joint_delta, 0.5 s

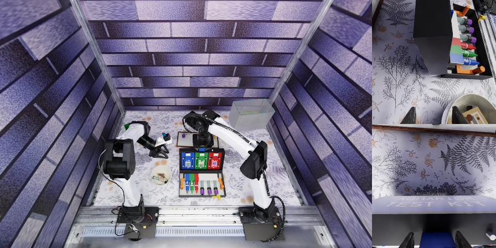R joints 46 121 125 -93 1 46, 285 -19 178, 3 -1 -100, 0 -100 1, 43. L joints -1 106 75 -78 49 92, 275 176 125, -21 -74 -64, -96 2 29, 39. Camera -143 68 886, 65 0 -76, 0 -100 0

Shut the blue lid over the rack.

R500497495501500499489 L500500500500500500501
